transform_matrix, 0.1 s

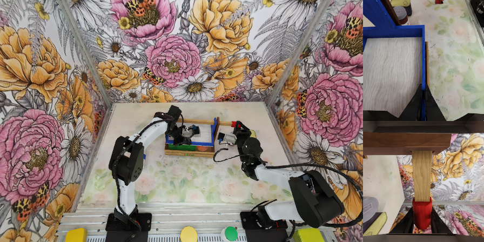R 393 -223 213, 100 -1 0, 0 0 100, 30. L 342 22 126, -5 -64 -77, -100 9 0, 5. Camera -126 71 889, 63 -1 -78, -1 -100 0
right matrix: 0.009 0.002 1.000 0.393 1.000 -0.003 -0.009 -0.223 0.003 1.000 -0.002 0.213; gripper: 0.030
left matrix: -0.067 -0.996 -0.055 0.342 -0.766 0.087 -0.637 0.022 0.639 -0.001 -0.769 0.126; gripper: 0.005

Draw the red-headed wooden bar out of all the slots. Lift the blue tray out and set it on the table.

right matrix: 0.000 -0.002 1.000 0.394 1.000 -0.006 0.000 -0.238 0.006 1.000 0.002 0.214; gripper: 0.000
left matrix: -0.068 -0.996 -0.050 0.341 -0.762 0.085 -0.642 0.021 0.644 -0.006 -0.765 0.128; gripper: 0.000
